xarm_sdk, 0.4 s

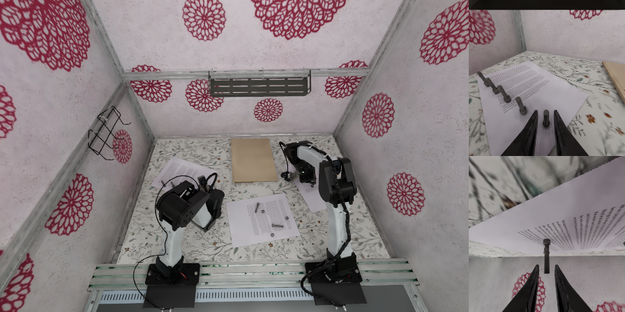R 387 -322 54, -10 -61 -79, 99 -17 0, 24. L 370 224 50, 89 40 -24, 41 -91 0, 25. Camera -125 61 880, 63 0 -77, -1 -100 -1
right.set_servo_cartesian([386.9, -322.2, 54.4, 179.7, 38.2, 80.2])
right.set_gripper_position(218)
left.set_servo_cartesian([370.0, 224.4, 49.7, -179.9, -76.3, 23.9])
left.set_gripper_position(223)

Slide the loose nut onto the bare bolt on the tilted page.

right.set_gripper_position(238)
left.set_servo_cartesian([370.0, 223.8, 51.5, -180.8, -76.1, 24.8])
left.set_gripper_position(230)
